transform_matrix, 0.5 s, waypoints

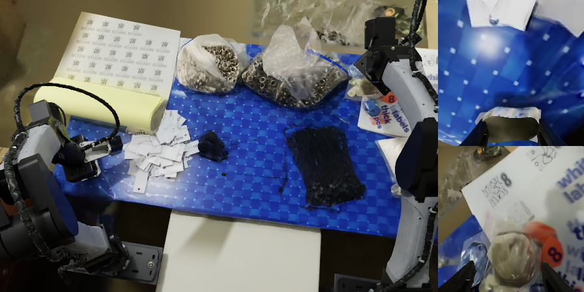R 567 -291 66, 44 -36 -82, -68 -73 -5, 73. L 214 431 20, 8 -5 -100, -87 -50 -4, 51. Camera -15 56 900, 35 6 -93, 14 -99 -1
right matrix: 0.580 -0.682 0.444 0.567 -0.581 -0.729 -0.361 -0.291 0.570 -0.049 -0.820 0.066; gripper: 0.073
left matrix: 0.495 -0.865 0.082 0.214 -0.865 -0.500 -0.052 0.431 0.086 -0.045 -0.995 0.020; gripper: 0.051

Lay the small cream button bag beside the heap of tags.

right matrix: 0.579 -0.689 0.437 0.566 -0.581 -0.724 -0.371 -0.294 0.572 -0.039 -0.820 0.065; gripper: 0.074
left matrix: 0.493 -0.869 0.048 0.205 -0.865 -0.495 -0.085 0.424 0.097 0.000 -0.995 0.018; gripper: 0.010
